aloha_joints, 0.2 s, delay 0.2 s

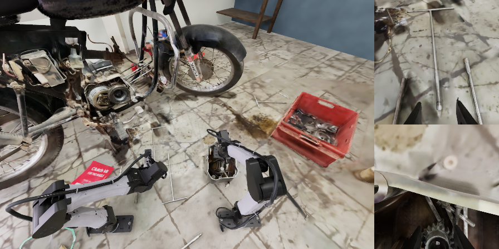R joints 9 92 52 -30 6 15, 337 -272 47, 36 -4 -93, -11 -99 0, 36. L joints -58 77 43 -28 -44 -51, 251 126 120, 77 7 -63, 8 -100 -1, 39. Camera -117 -55 872, 65 -2 -76, -3 -100 0
[-1.020, 1.344, 0.745, -0.484, -0.764, -0.889, 0.42, 0.158, 1.609, 0.902, -0.516, 0.105, 0.259, 0.39]

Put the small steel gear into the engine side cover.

[-1.020, 1.344, 0.745, -0.484, -0.764, -0.889, 0.43, 0.163, 1.642, 0.906, -0.500, 0.103, 0.256, 0.51]
